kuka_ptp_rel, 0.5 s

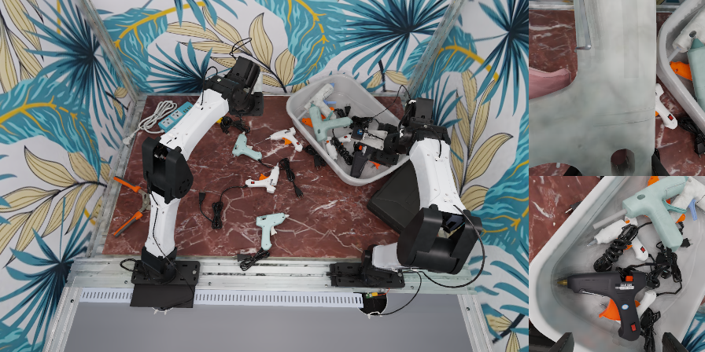R joints -11 79 70 -52 -17 -83, 339 -319 202, 50 20 -84, 85 -28 44, 65. L joints -29 123 124 -55 -3 -24, 485 45 207, 51 -23 -83, -12 -97 20, 41. Camera -167 -9 928, 49 2 -87, 2 -100 -2

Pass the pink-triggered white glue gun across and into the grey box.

R: PTP_REL {A1 11.09, A2 -25.68, A3 -30.12, A4 34.61, A5 -13.37, A6 35.32}
L: PTP_REL {A1 0.84, A2 -31.70, A3 -44.04, A4 33.02, A5 23.26, A6 -19.05}
L: GRIP(0.0)
